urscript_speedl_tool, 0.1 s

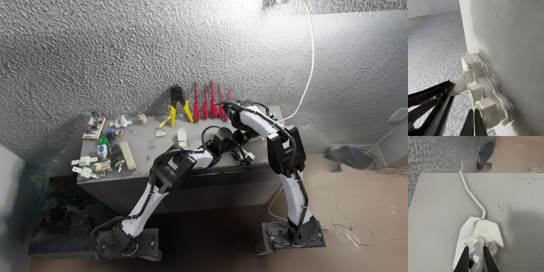R 244 930 566, 63 73 25, 20 15 -97, 14. L 196 955 547, 82 28 49, -33 94 1, 0. Camera 996, -1 87 50, 100 1 0

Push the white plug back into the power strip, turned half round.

speedl(in_tool([0.000, -0.006, -0.001, 0.05, 0.00, 0.01]), a=5) # right
rq_move(255) # right
speedl(in_tool([0.000, 0.000, 0.000, 0.00, 0.00, 0.00]), a=5) # left
rq_move(255) # left
